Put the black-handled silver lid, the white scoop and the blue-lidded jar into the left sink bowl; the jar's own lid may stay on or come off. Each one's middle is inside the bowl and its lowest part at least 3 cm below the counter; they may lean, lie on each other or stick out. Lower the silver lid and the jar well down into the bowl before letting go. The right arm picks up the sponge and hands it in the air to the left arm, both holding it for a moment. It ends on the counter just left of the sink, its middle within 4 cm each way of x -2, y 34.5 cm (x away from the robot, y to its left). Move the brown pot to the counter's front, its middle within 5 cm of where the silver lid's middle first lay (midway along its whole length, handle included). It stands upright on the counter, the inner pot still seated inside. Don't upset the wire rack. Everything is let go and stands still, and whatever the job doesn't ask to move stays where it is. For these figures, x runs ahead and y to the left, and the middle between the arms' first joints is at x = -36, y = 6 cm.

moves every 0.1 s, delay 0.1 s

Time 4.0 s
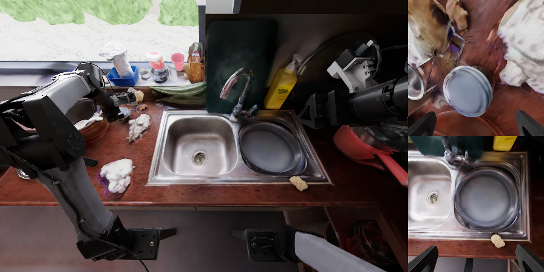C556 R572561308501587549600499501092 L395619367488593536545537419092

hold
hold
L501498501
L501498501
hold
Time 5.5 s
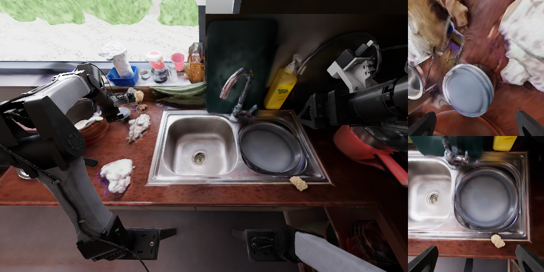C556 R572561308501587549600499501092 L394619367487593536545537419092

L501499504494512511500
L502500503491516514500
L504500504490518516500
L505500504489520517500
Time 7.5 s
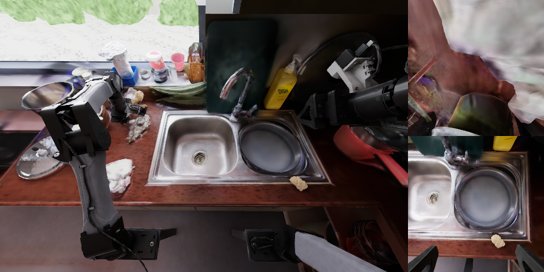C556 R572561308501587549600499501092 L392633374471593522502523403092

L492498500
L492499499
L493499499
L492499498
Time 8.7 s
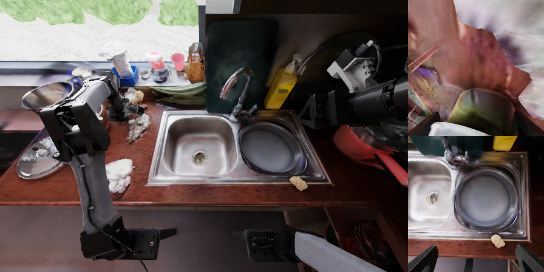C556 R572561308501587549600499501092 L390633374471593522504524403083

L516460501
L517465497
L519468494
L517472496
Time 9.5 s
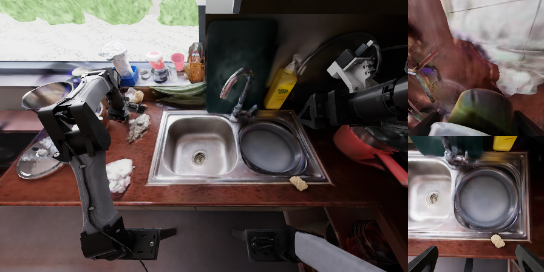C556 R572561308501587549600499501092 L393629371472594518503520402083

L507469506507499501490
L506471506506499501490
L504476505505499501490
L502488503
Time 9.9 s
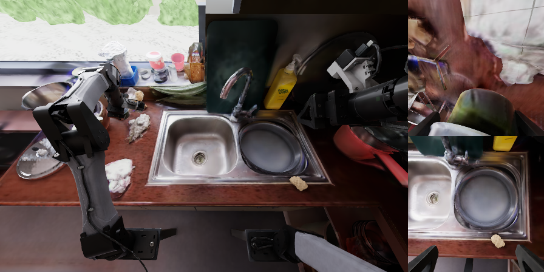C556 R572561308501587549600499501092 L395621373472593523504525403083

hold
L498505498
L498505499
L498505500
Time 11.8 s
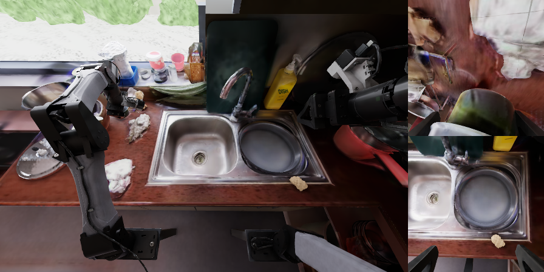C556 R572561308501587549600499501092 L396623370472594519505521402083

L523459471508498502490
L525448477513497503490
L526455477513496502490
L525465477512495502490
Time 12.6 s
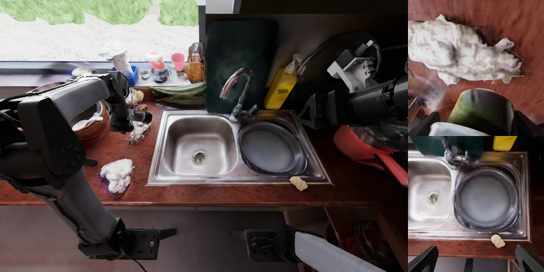C556 R572561308501587549600499501092 L413618344470594514510518402083

L536480483509492501490
L538483487508490501490
L541487492507489500490
L542491495505488500490
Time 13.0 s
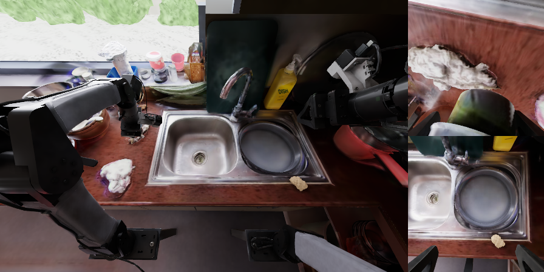C556 R572561308501587549600499501092 L426617341468593517515523404083

L541493493503487500490
L540497494502487500490
L540501497501487500490
L540505497500487501490
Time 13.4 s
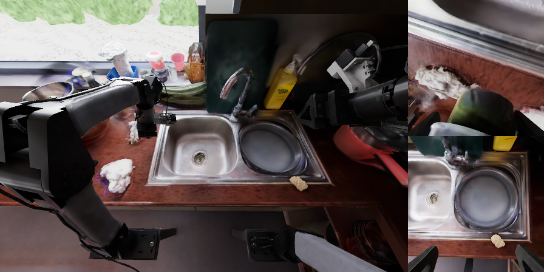C556 R572561308501587549600499501092 L441617340468593517524525406083

L539508492500487501490
L538508488500487501490
L536508486500487501490
L534512485501487501490
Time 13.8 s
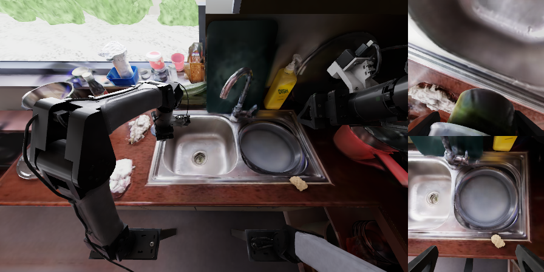C556 R572561308501587549600499501092 L453622338467593513531524408083

L532516484501487501490
L530518482501488502490
L526525481500488502490
L523530480500489502490
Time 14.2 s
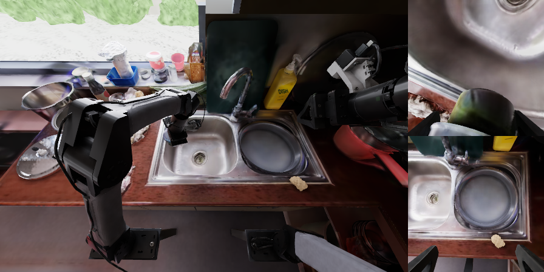C556 R572561308501587549600499501092 L466629334465593511540526412083

L520533481500489502490
L517538483500489501490
L516541486500490500490
L515542487500490500490
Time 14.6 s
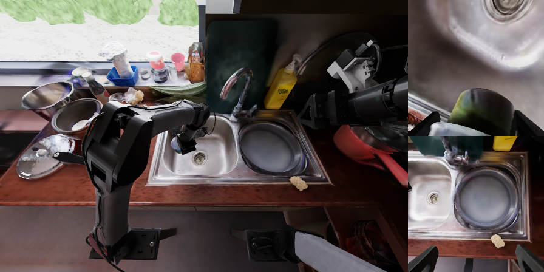C556 R572561308501587549600499501092 L472640330463592508547526416083

L513544487500491499490
L513545487500492499490
L512545487500492499490
L510546489499493499490
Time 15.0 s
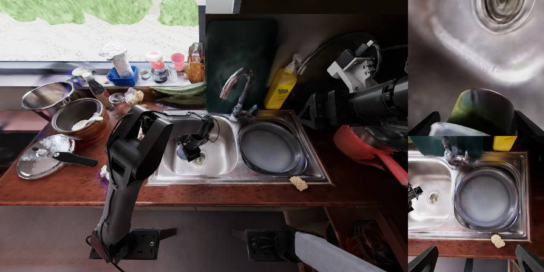C556 R572561308501587549600499501092 L476654327461592506553527420083

L508546490499494498490
L507545490499495498490
L505531491499496498490
L505528492499497499490
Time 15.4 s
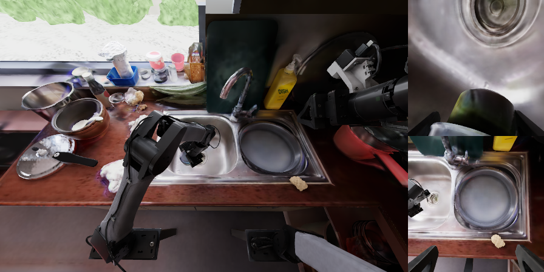C556 R572561308501587549600499501092 L477668326462592504557527422083

L504525493
L503525493
L502523493
L503517495
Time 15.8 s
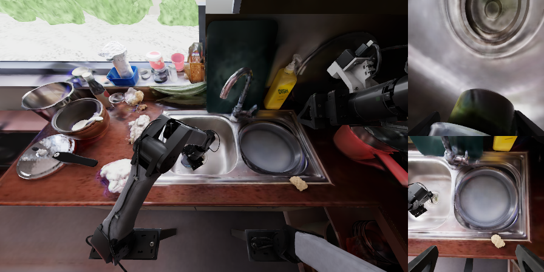C556 R572561308501587549600499501092 L477675325461592503558527423083

L504513497
L504511496
L504511496
L504510496
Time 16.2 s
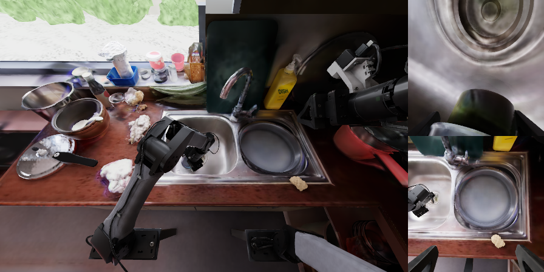C556 R572561308501587549600499501092 L477679325461592504558527423083

L504510496
L505508497
L505505498
L505502498
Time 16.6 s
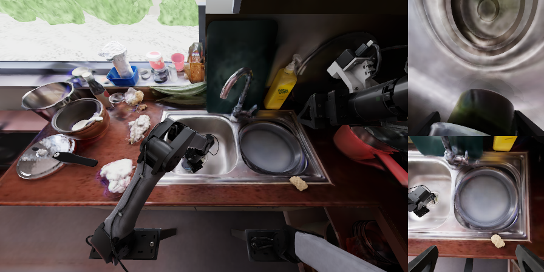C556 R572561308501587549600499501092 L477682324461592503558527423083

L505500498
L505500497
L505500497
L505500497
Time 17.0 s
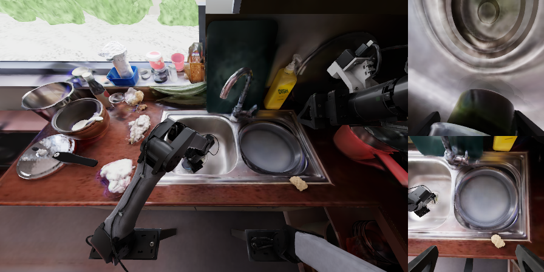C556 R572561308501587548600499501092 L477682325462592504558527423083

L503500496498500499514
L501500495498500500509
L499500495498500500508
L498500496
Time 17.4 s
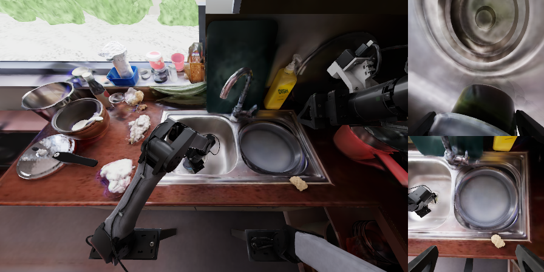C556 R572561308501587548600499501092 L478682325463593504558527423091

L498500496
L498500496
L498500497
L498500498
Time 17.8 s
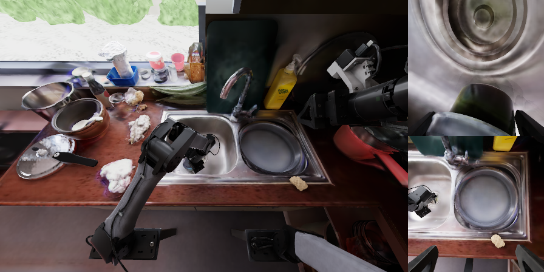C556 R572561308501587548600499501092 L478682324463593503559526423091

L498500498
L499500498
hold
hold
L498500499
L498500499
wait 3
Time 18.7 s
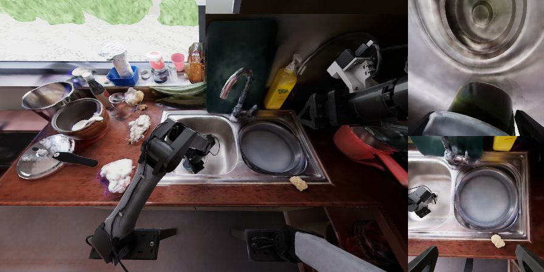C556 R572561308501587548600499501092 L478682324463593502558526423091

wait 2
L506486500
L511472500
L517449502502498500500
L523428507505496498500
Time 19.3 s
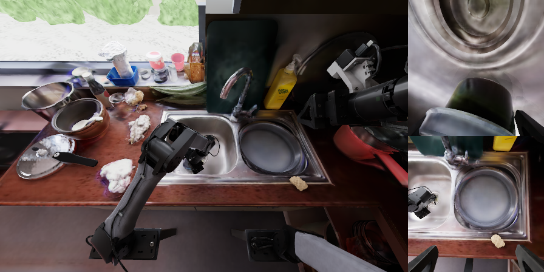C556 R572561308501587548600499501092 L477680321460592499557524422091

L516413519511490495500
L511432520511491495500
L497436521512487496500
L483442521513483496500
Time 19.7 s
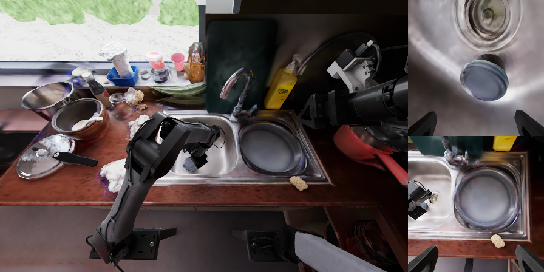C556 R572561308501587548600499501092 L482659325464593505562528427091

L471436525516478495500
L465431530519475494500
L463433528520475494500
L461441523519475495500
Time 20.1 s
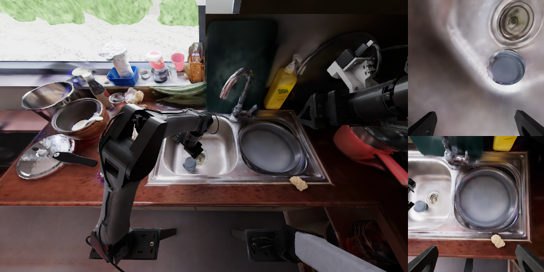C556 R572561308501587548600499501092 L474642332469594510579532447091

L459448519517475495500
L458451517517475495500
L457452516518475494500
L456455513518475494460
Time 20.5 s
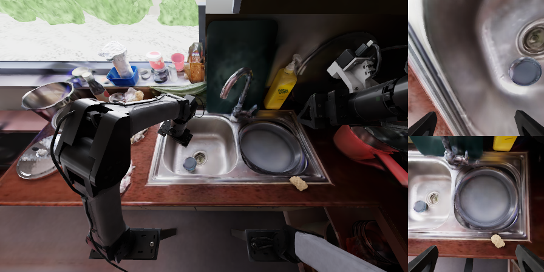C556 R572561308501587548600499501092 L463631336471595514589532468091

L457457511518475493460
L458462510517475492464
L459465509517475492484
L461469508516476491492
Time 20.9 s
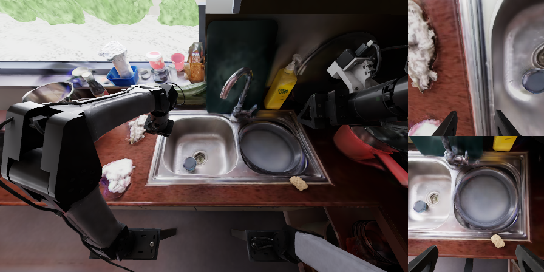C556 R572561308501587548600499501092 L447620337472594518596529498037

L462470508517476490500
L461472508517476490500
L461472509518476490500
L460473511519475490500
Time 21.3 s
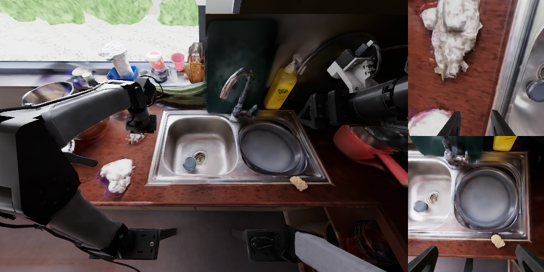C556 R572561308501587548600499501092 L435615335474595518595522520036

L460473513519475490500
L460473515520475490500
L460473516520475490500
L459472518521475490500
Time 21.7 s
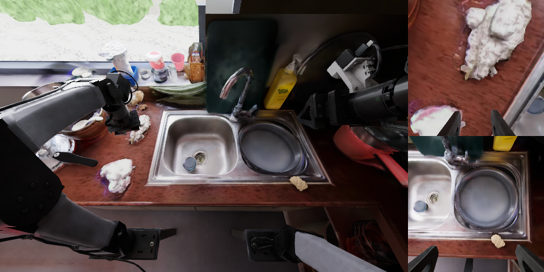C556 R572561308501587548600499501092 L419611333478596519587511548036

L459470521521474490500
L458467524521474490500
L457463527522474491500
L456465527520475490500
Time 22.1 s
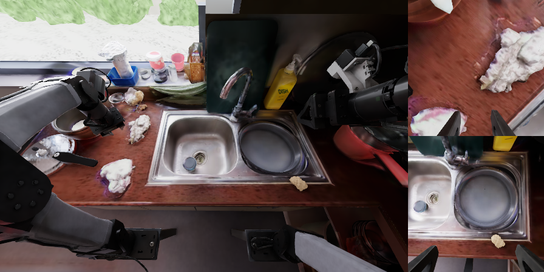C556 R572561308501587548600499501092 L408608334481596522574499568036

L456471523517475489500
L456476521514475488500
L457479519512475488500
L458479518511475488500
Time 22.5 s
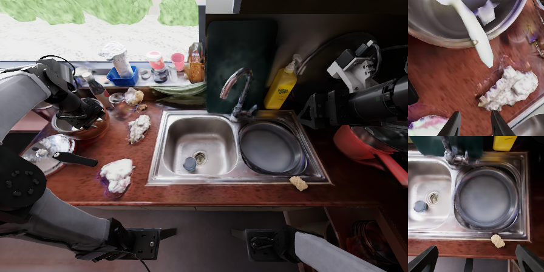C556 R572561308501587548600499501092 L392600338484594529550482585036

L458478517511475488500
L456480516510475487500
L455482516509475487500
L456491518507475487500
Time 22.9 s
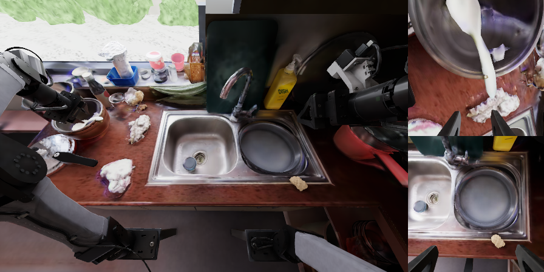C556 R572561308501587548600499501092 L378596342488594532524472593036

L461499517506478487500
L474503514505483490500
L484509512504489493500
L491510512504493497500
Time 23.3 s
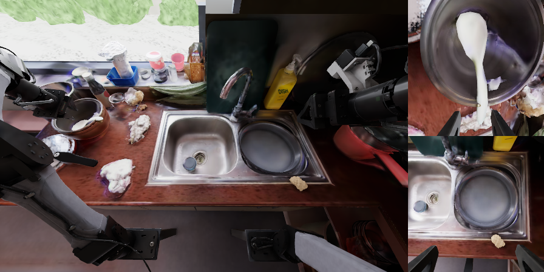C556 R572561308501587548600499501092 L369598345492595531504469595036

L490509515505495499500
L489510516506496500500
L488511517506497501500
L488512517506498502500
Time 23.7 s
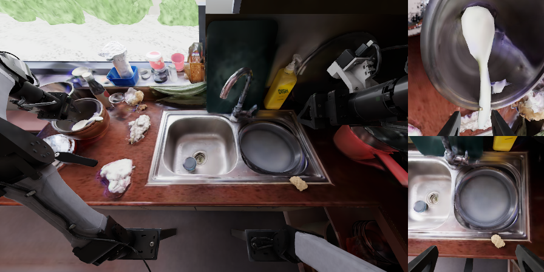C556 R572561308501587548600499501092 L369601345494595530500470595036

L487510518506498502500
L487509518506498502500
L487509518506498502500
L487508518506498503500
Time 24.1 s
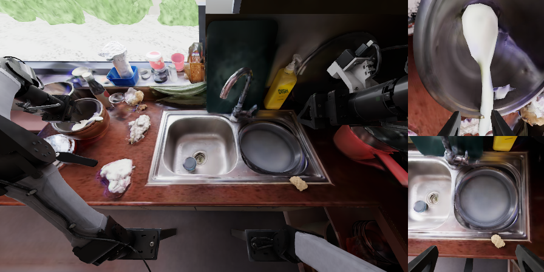C556 R572561308501587548600499501092 L368604346495595529499470596036

L488504517507498503500
L489503515506498503500
L490502515506499503500
L490500514506499503500
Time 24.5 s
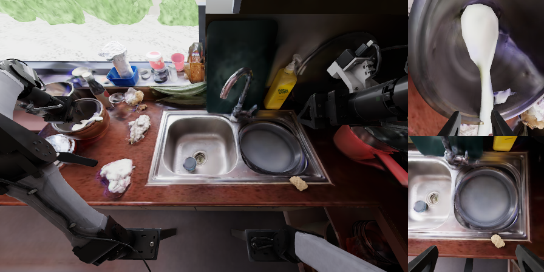C556 R572561308501587548600499501092 L368606346495595530499470595036

L490500514506499503500
L490500514506499502500
L491501512505499502500
L493500509504499502500
